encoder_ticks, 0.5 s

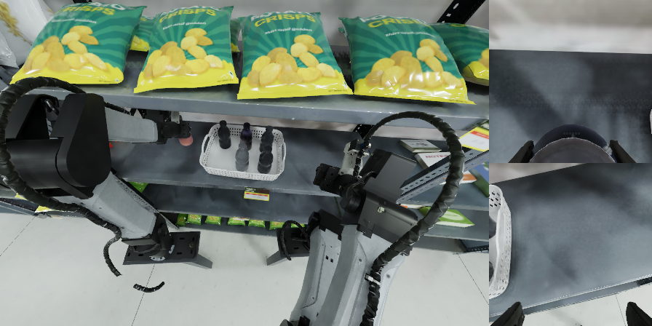R joints -34 14 29 -56 -13 -7, 158 -288 163, 74 -22 -63, -33 -94 -6, 81. L joints 2 95 47 11 4 3, 442 232 105, 79 -4 -61, -6 -100 -1, 56. Camera -85 -2 561, 59 -4 -81, -4 -100 2
1665,2204,2382,1408,1895,1969,81,2070,3125,2578,2168,2095,2086,56

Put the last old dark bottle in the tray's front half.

1665,2204,2382,1408,1895,1969,81,2062,3113,2559,2208,2069,2087,15
